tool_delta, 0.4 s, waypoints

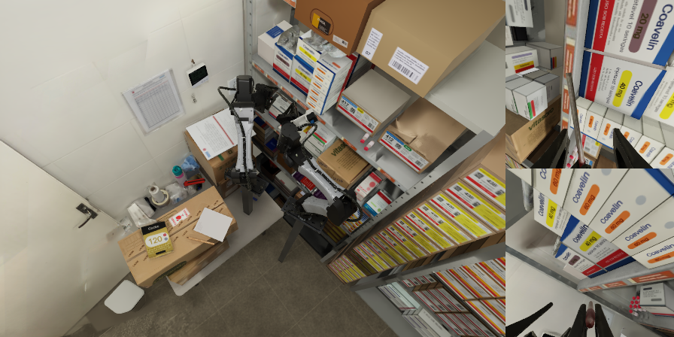R 162 967 747, 24 -6 97, 58 81 -9, 10. L 87 962 804, 70 40 60, 18 -90 39, 44. Camera 1407, 0 90 44, 100 0 0

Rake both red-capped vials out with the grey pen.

R501488506503500506490 L500500500501501500501
